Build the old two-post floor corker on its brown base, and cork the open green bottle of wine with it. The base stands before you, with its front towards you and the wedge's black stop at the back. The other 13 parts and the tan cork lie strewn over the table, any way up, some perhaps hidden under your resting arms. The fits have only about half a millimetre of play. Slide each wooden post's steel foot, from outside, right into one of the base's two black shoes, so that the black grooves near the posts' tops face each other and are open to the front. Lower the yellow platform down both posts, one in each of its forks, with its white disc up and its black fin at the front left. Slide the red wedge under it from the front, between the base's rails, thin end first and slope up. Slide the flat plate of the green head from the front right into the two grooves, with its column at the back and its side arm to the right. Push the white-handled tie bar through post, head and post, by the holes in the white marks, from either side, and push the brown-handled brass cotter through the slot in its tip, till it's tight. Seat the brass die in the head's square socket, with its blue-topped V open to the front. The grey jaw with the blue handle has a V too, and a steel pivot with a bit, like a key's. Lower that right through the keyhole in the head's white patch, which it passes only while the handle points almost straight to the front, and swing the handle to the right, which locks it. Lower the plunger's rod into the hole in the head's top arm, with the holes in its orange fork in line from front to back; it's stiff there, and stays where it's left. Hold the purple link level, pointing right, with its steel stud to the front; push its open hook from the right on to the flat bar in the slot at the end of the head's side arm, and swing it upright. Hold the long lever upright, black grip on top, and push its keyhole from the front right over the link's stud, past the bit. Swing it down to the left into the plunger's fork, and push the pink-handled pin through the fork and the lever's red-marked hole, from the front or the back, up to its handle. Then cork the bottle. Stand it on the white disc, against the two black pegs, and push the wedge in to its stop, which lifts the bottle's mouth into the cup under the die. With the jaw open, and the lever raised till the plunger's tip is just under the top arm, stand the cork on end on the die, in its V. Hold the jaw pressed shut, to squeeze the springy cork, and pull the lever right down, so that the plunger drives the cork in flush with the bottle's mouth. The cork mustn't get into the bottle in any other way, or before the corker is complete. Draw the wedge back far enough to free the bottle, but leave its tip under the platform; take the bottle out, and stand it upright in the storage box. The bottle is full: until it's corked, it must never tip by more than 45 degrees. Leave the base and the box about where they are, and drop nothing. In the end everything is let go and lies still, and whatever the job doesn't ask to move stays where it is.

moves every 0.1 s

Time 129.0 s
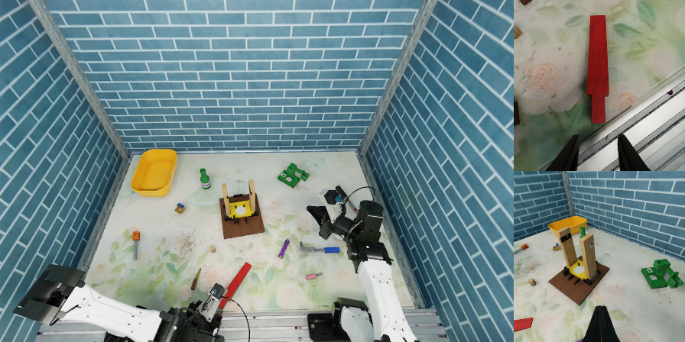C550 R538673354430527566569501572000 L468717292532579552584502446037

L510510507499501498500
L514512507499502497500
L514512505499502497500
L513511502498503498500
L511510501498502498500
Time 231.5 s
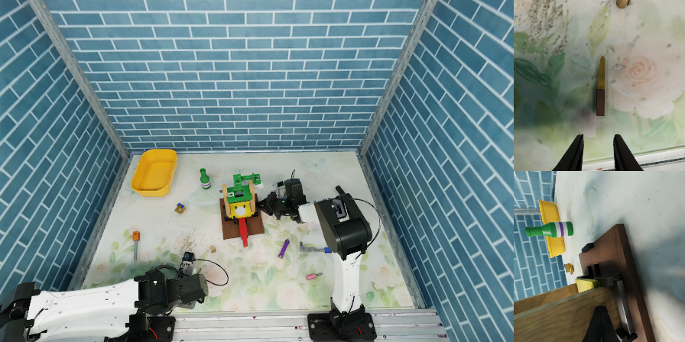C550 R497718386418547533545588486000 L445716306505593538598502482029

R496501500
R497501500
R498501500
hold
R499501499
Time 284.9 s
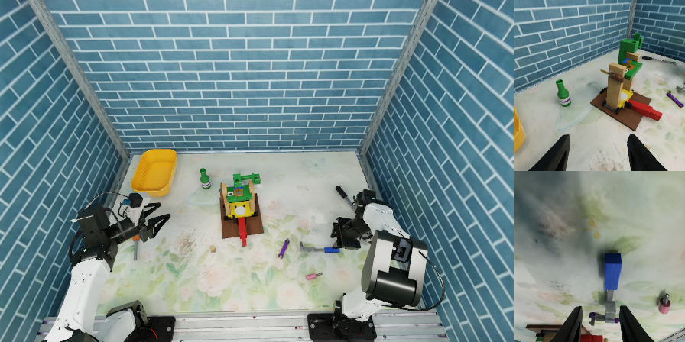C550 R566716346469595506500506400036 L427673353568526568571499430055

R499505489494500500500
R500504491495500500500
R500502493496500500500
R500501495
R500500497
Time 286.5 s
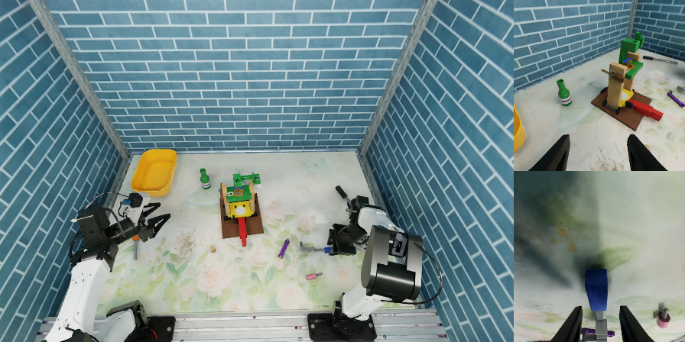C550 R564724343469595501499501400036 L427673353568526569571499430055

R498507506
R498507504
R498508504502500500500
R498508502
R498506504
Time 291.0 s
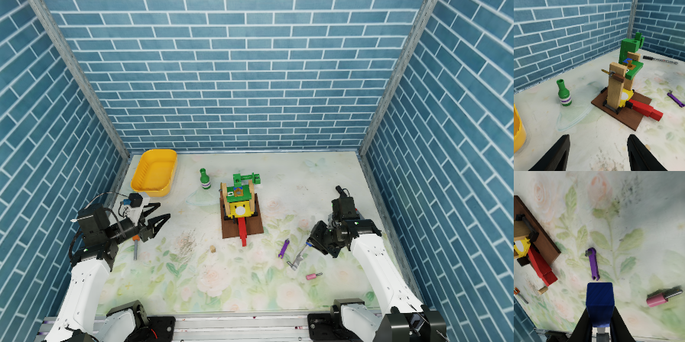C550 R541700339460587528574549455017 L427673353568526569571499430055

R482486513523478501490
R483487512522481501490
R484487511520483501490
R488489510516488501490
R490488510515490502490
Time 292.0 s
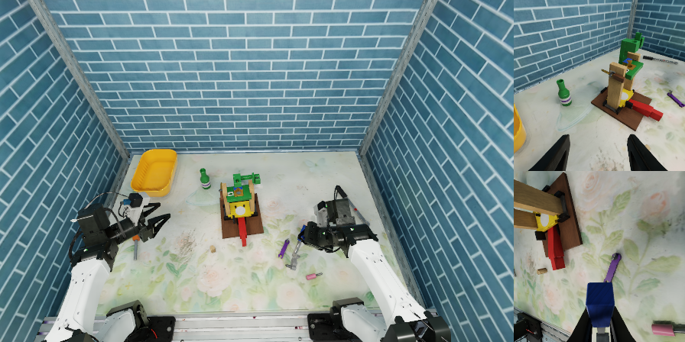C550 R534697341452580535584554493017 L427673353568526569571499430055

R494491507509496503490
R495491506508497503490
R495491506507498503490
R496492506507498503490
R496493505506499503490
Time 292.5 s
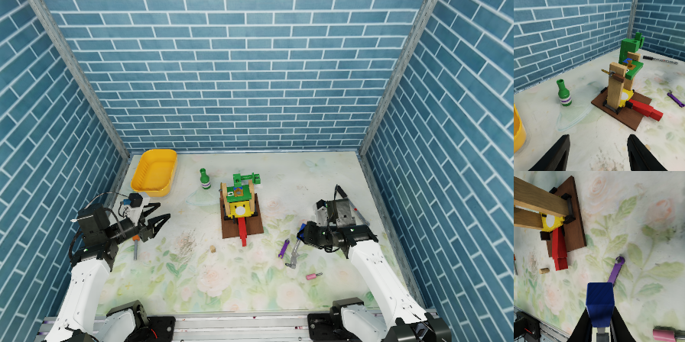C550 R533696342450578538584555497017 L427673353568526569571499430055

R497495504504499502490
R499497502
R500498501
hold
hold
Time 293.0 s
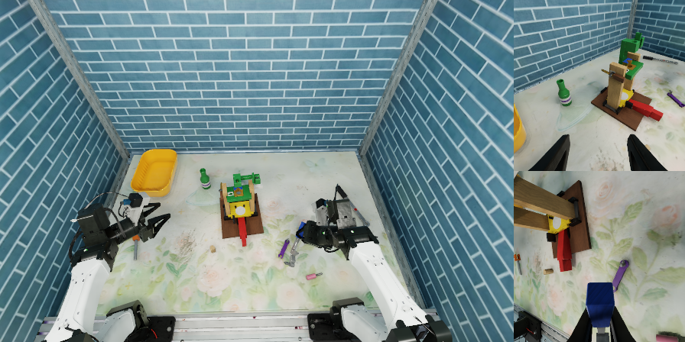C550 R533695343449576539583556499017 L427673353568526569571499430055

R495497502505494499490
R490495504511488498490
R485492505516484497490
R482491506518481497490
R482490506520481497490
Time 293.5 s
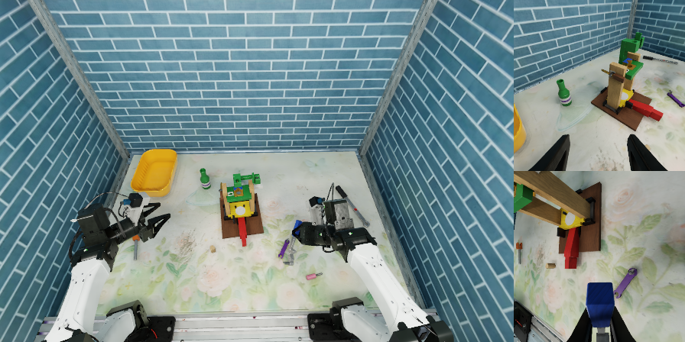C550 R529694344444572541582553520017 L427673353568526569571499430055

R482489507520480496490
R482489507521480496490
R481488507522480496490
R481488507522481496490
R480489506522481496490
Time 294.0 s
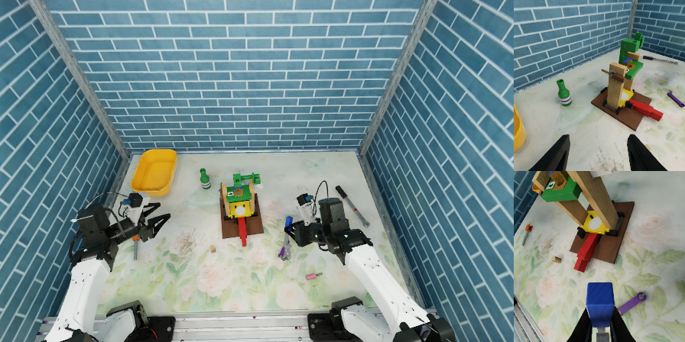C550 R522690345436564543576541551017 L427673353568526569571499430055

R480488506522481496490
R481488506523481497490
R481488505523482497490
R480489504523482496490
R479489504523482496490
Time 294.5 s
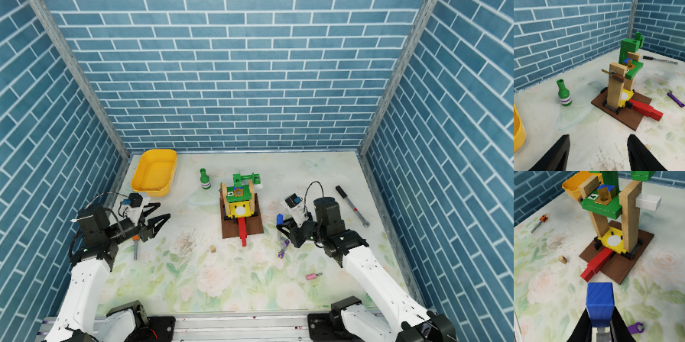C550 R515686346428554544562520576017 L427673353568526569571499430055

R479488504523483496490
R480489504523484497490
R480489502524484497490
R481489502524484497490
R480488502525484497490
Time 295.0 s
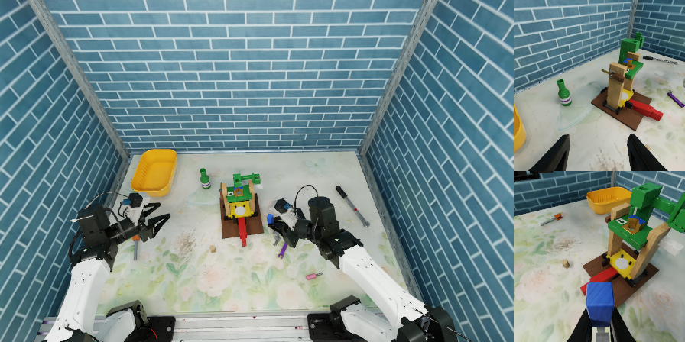C550 R508682346421545542544495590017 L427673353568526569571499430055

R480487502525484498490
R480487500525485498490
R481487499525485498490
R481487498526485498490
R481487499526486499490
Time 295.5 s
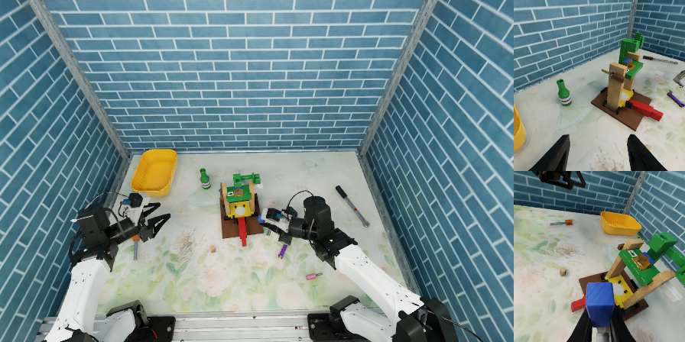C550 R501678345414535537526467591017 L427673353568526569571499430055

R481488498526486499490
R481488497526487499490
R482487497527487500490
R482488496527487500490
R482488496527488500490
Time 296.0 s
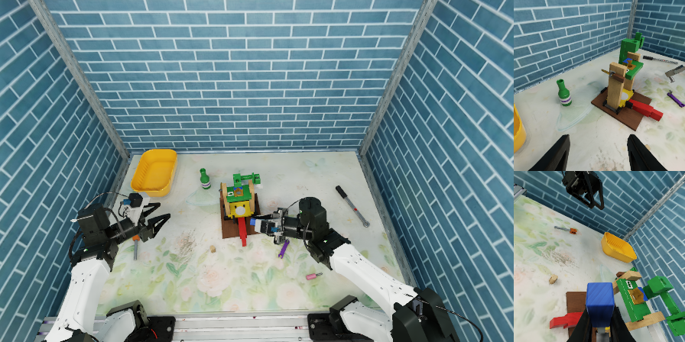C550 R495674344408526531510440579017 L427673353568526569571499430055

R482488495527488501490
R483488495528488501490
R484489495528489502490
R484489495528489502490
R484490495528490502490
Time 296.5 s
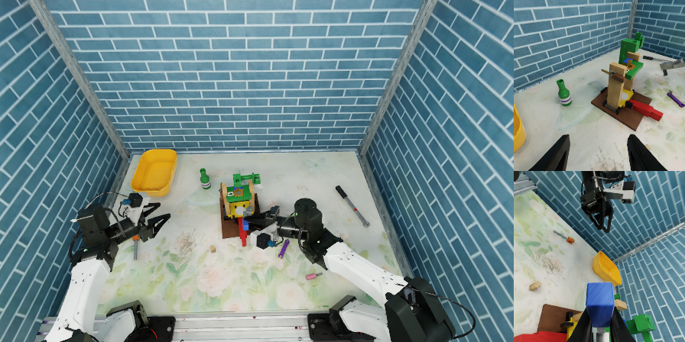C550 R489671342404516522500418557017 L427673353568526569571499430055

R485490495528490503490
R486492496527490503490
R487493497527491504490
R487497500527491504490
R488499502527492504490
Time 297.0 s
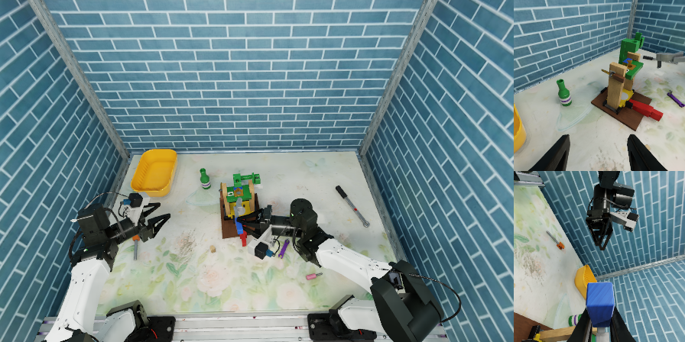C550 R484669341401507513497404528017 L427673353568526569571499430055

R489504504525492504490
R490506506523493504490
R492507508521494504490
R493507510519496504490
R495506514514497503490
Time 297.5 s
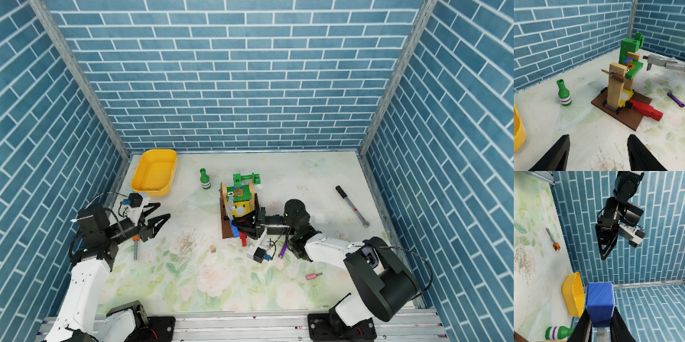C550 R480675342400502503498400506017 L427673353568526569571499430055

R496505518510499503490
R497503520507501502490
R497500517506501502490
R498499516504501502490
R498500516503502501490
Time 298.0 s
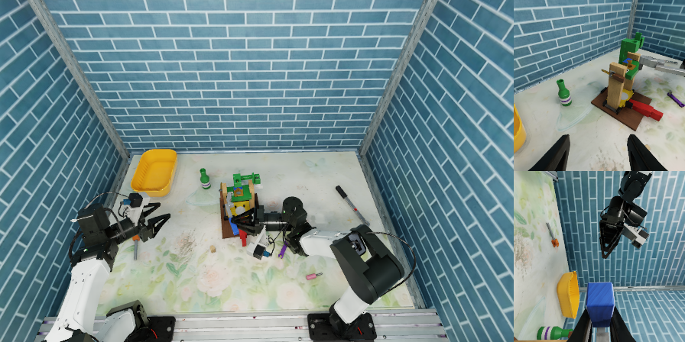C550 R479677346400501501499400500017 L427673353568526569571499430055

R498501516
R498502516
R498503517
R498504517
R499502514
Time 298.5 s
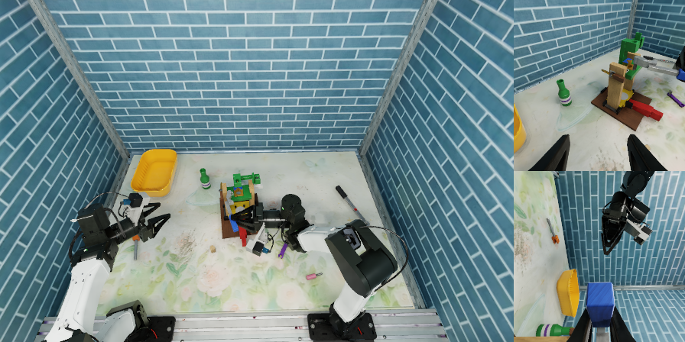C550 R478679349400501501499400499017 L427673353568526569571499430055

R499500511
R499499509
R499499509
R499499509
R499500509
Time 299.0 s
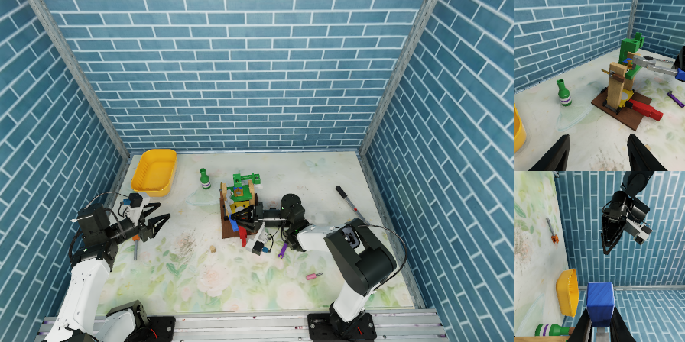C550 R478679349400501501499400498017 L427673353568526569571499430055

R500500509
R500501506
R500500504
R500500502
hold
hold
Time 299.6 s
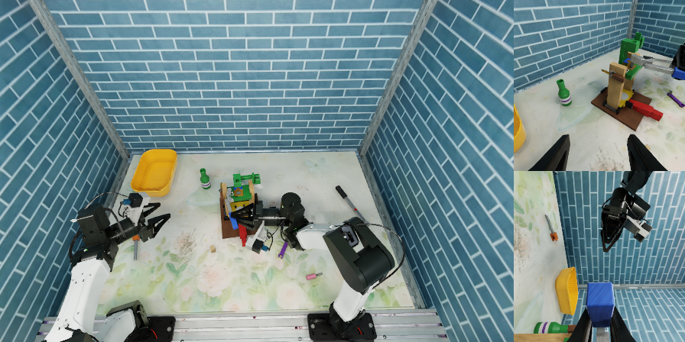C550 R478679351400500502500400498017 L427673353568526569571499430055

hold
hold
hold
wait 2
R500501502
R500502504499500500490
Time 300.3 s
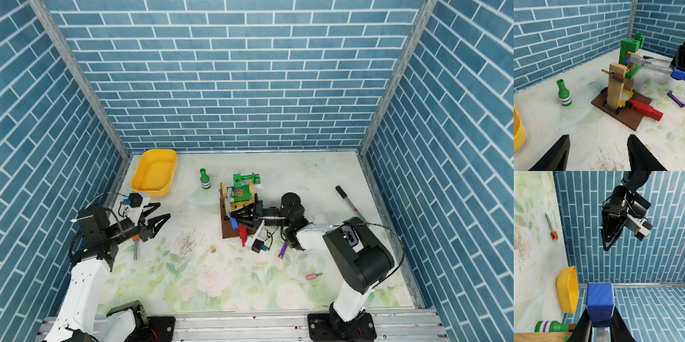C550 R478679351400501503499400498017 L427673353568526569571499430055

R500503506
R500502507499501500490
R500501507
R499501507
R499502506
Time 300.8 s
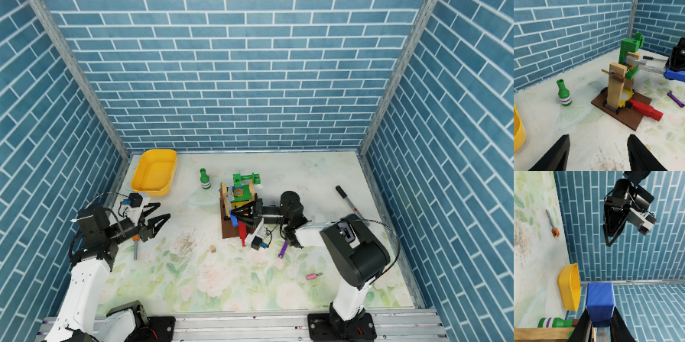C550 R478681355400501504499400500017 L427673353568526569571499430055

R500504503
R500503500
hold
hold
hold
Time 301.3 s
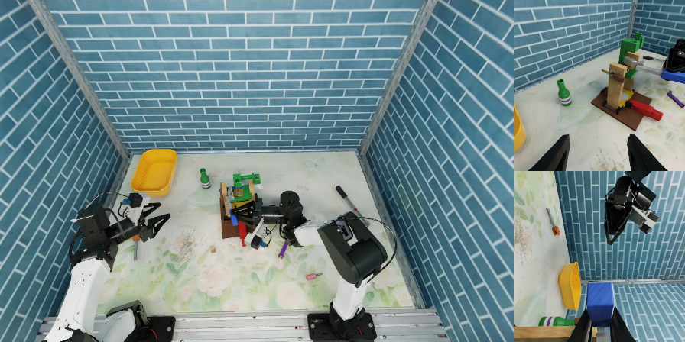C550 R478681355400501504499400499017 L427673353568526569571499430055

hold
hold
hold
R500501498
R499501497
R499501497
R499501497
R499501497
R500501497
R500501498
R500501498
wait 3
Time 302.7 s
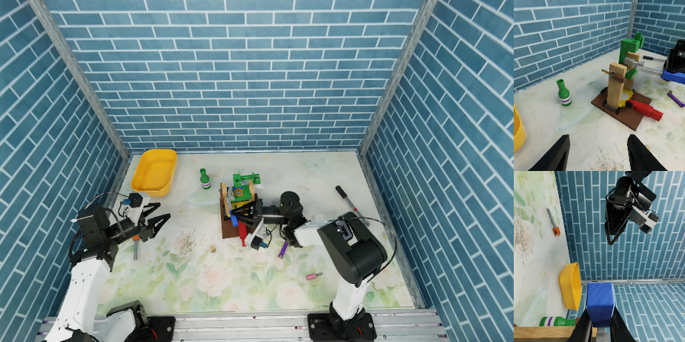C550 R478682355400501504499400500017 L427673353568526569571499430055

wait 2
R500500500
R500501500
R500502499
R500503499
R499505500
R499506500
R499506501
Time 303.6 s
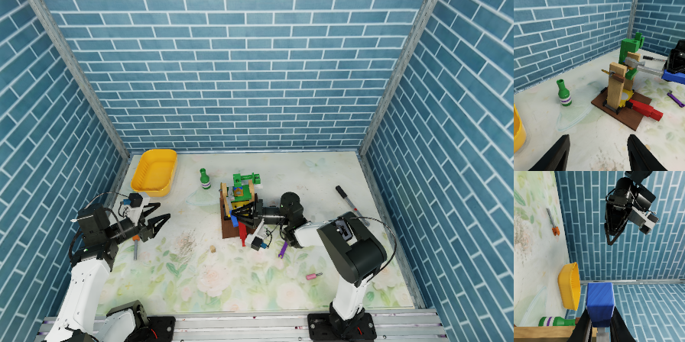C550 R478682355400500504500400499017 L427673353568526569571499430055

R499506501
R499504501
R499504500
R499504500
R499504501
R499503500
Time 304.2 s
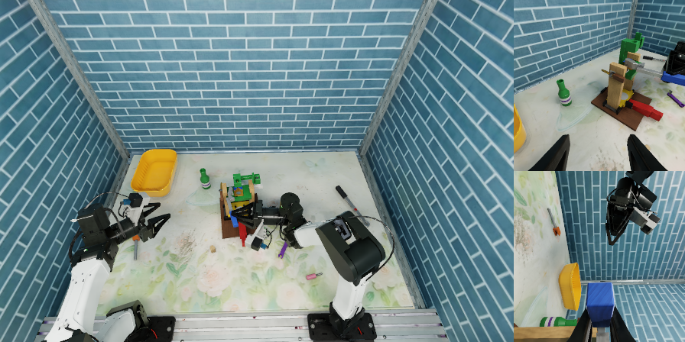C550 R478683355400500504500400499017 L427673353568526569571499430055

R500502500
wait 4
R500501500
R500504500
R500507500
R500507500
R500507500
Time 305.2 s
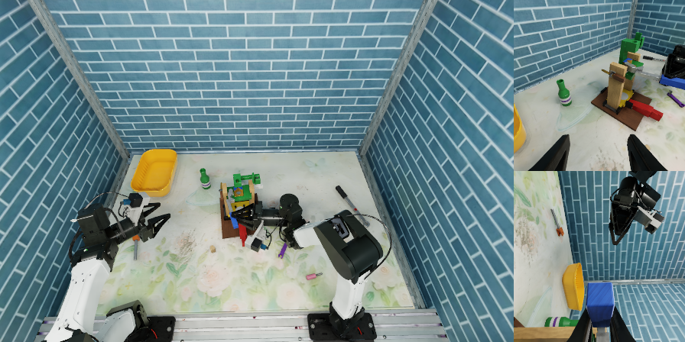C550 R478685355400501504499400500017 L427673353568526569571499430055

R500506500
R500506500
R500503500
hold
hold
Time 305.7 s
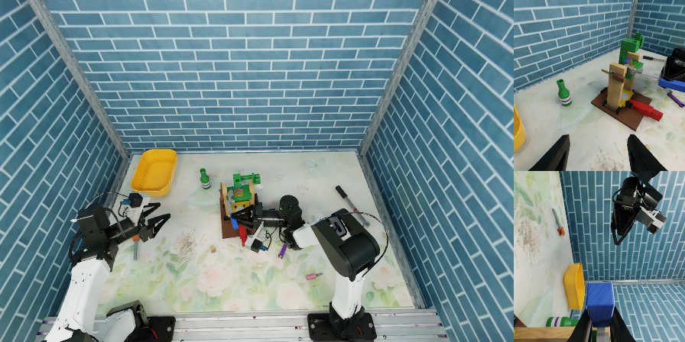C550 R478687355400501504499400500017 L427673353568526569571499430055

hold
R503500500500501501509
R506500501
R510500502500502500500
R513500503499503500500
R517499505499504500500
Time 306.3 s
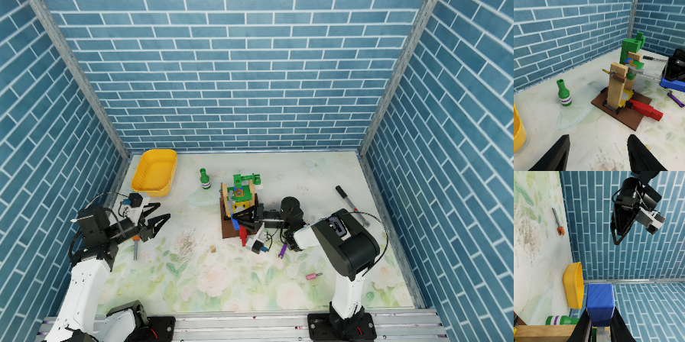C550 R479687354400500505500400498017 L427673353568526569571499430055

R520499507499505500500
R521499508498505499500
R522498509498505499500
R521498511498505499500
R521498512498505500500
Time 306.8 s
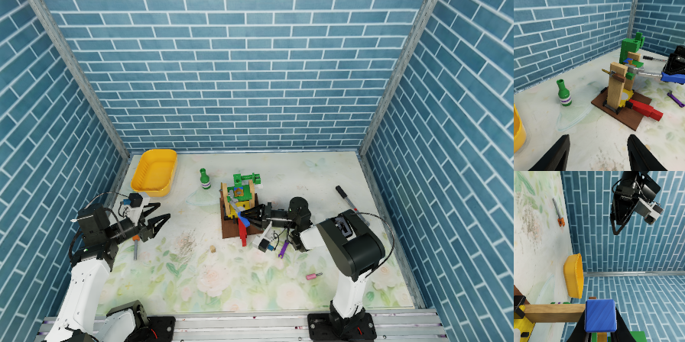C550 R486687357401500510500400498017 L427673353568526569571499430055

R520499513498505500500
R520498514498506500500
R519498516498506500500
R518498516498506500500
R518498518498507500500
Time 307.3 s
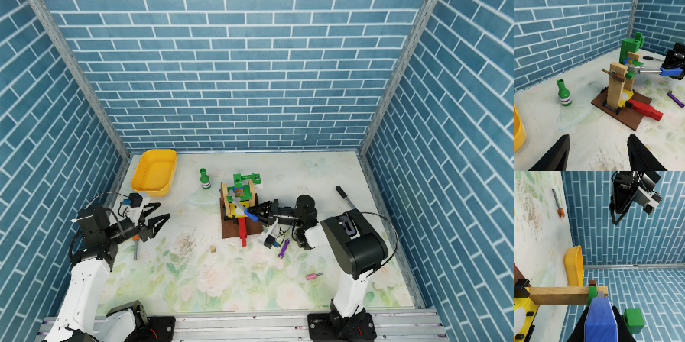C550 R491687361401500515500400498017 L427673353568526569571499430055

R517498520498507500500
R516498522498507500500
R515498524498507499500
R515498527498508500500
R513498526499507500500
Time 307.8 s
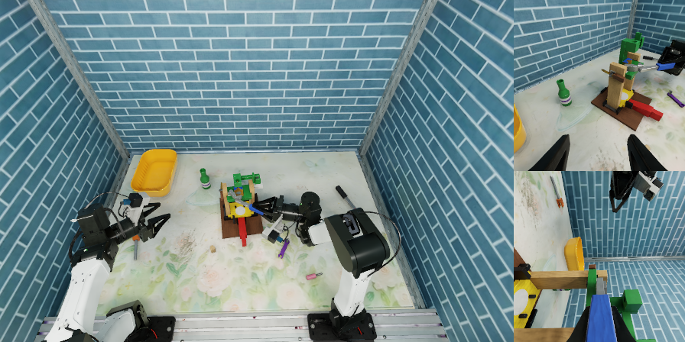C550 R495687366402500519500400499017 L427673353568526569571499430055

R510499522499507500500
R509499521499507500500
R509499522499507500500
R510499524499508500500
R510499523498508500500
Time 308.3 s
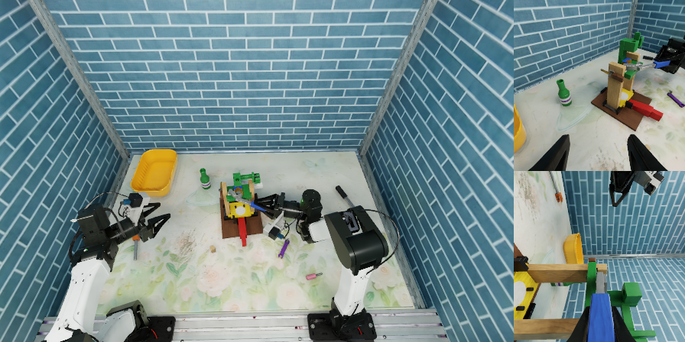C550 R496687369402500521500400498017 L427673353568526569571499430055

R509499522498508500500
R508499522498508500500
R508499523498508500500
R508500521498508499500
R507500518498507499500
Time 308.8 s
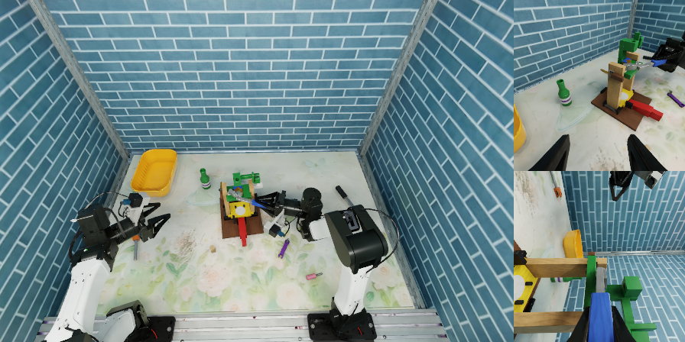C550 R497687371402500522500400499017 L427673353568526569571499430055

R506500517498507500500
R506500516499506500500
R506500516499506500500
R506500514499506500500
R504500509499505500500
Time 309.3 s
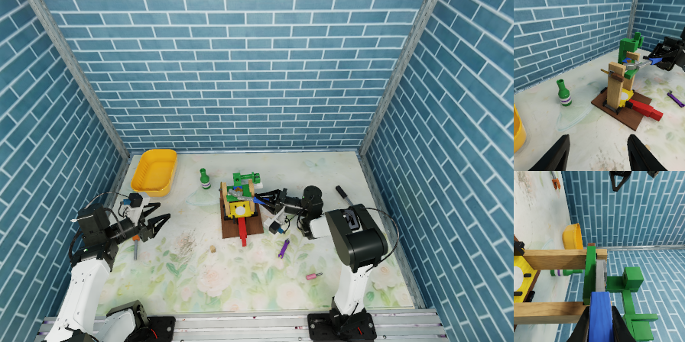C550 R498687374403500526500400499017 L427673353568526569571499430055

R501500504
R501500503
R501500502
hold
hold
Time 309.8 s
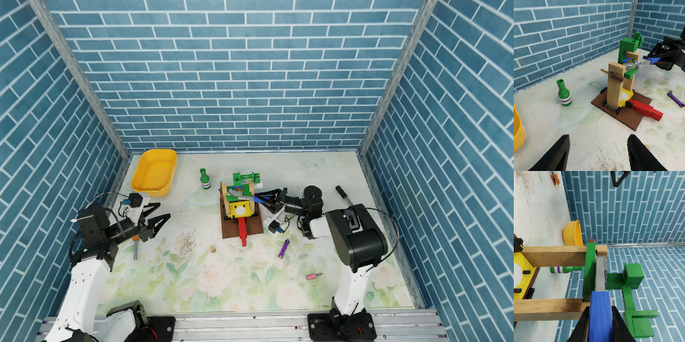C550 R499687375404500528500400499017 L427673353568526569571499430055

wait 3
R499500498
R499500498
R499500498
R499500497
R499499497
R499499497
R499499498
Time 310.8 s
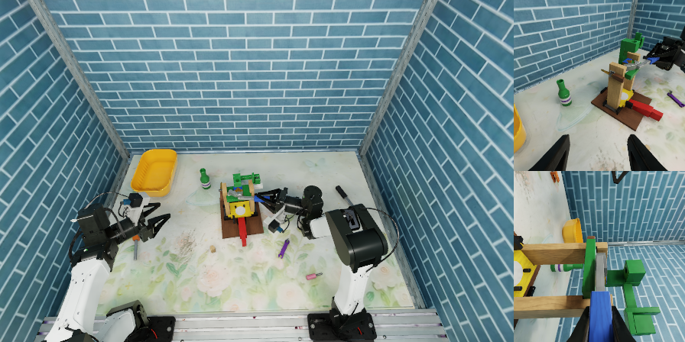C550 R499687376404500529500400500017 L427673353568526569571499430055

R499499498500498500523
R499499498500498500523
R499499497501498500514
R499498497
R499498497
R499498497
R499498498
R499498498
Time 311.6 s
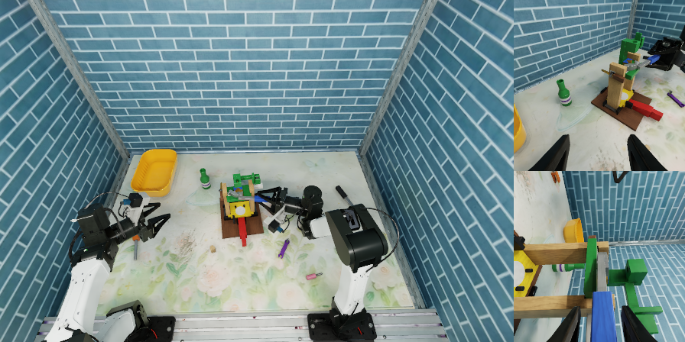C550 R499687376404501529499400501040 L427673353568526569571499430055

R499498499
R499498499
hold
hold
hold
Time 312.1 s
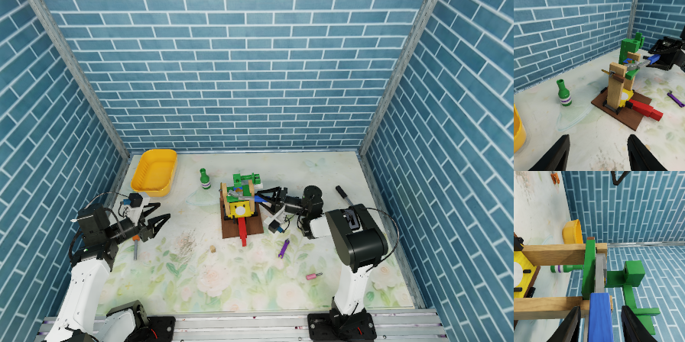C550 R499687375404500528500400500040 L427673353568526569571499430055

hold
R505500498 L494507505493496501500
R510500497 L487513509486491502500
R516501495 L481518512480488503500
R519501492 L478522511477486505500
R524501488 L478526507475486506487
